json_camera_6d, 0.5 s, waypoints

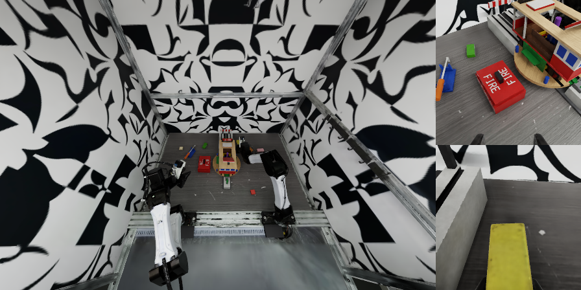R 191 2 1103, -12 -42 90, 99 -10 9, 28. L -185 156 721, 48 -30 83, 84 43 -33, 36. Camera 904, 1 -62 -78
{"right": {"position": [0.191, 0.002, 1.103], "rotation": [-0.054, -0.904, -0.424, 0.991, -0.100, 0.088], "gripper": 0.028}, "left": {"position": [-0.185, 0.156, 0.721], "rotation": [0.251, -0.853, -0.457, 0.842, 0.426, -0.332], "gripper": 0.036}}

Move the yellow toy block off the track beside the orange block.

{"right": {"position": [0.201, 0.010, 1.112], "rotation": [-0.023, -0.897, -0.442, 0.997, -0.051, 0.052], "gripper": 0.000}, "left": {"position": [-0.184, 0.156, 0.721], "rotation": [0.251, -0.854, -0.457, 0.841, 0.426, -0.334], "gripper": 0.037}}
